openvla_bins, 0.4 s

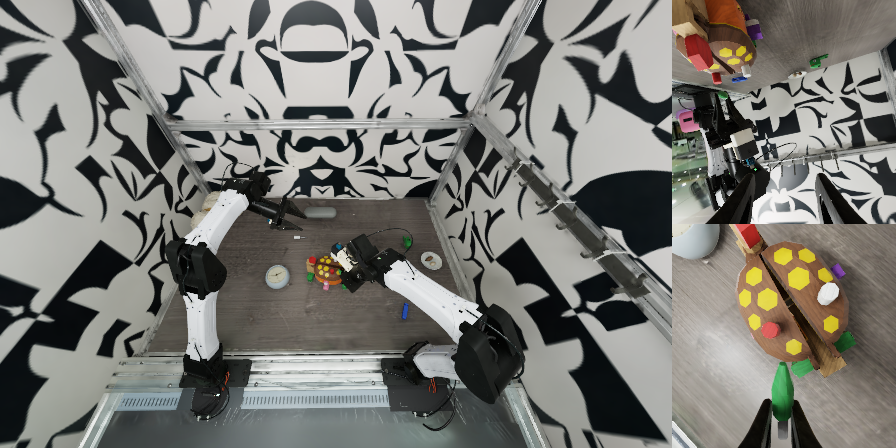R 37 187 722, -36 39 85, 71 -47 52, 13. L -120 -5 723, 88 38 29, 24 -88 41, 42. Camera 801, 1 -63 -78

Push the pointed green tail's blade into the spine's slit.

107 95 130 151 98 118 0 128 128 128 128 128 128 120
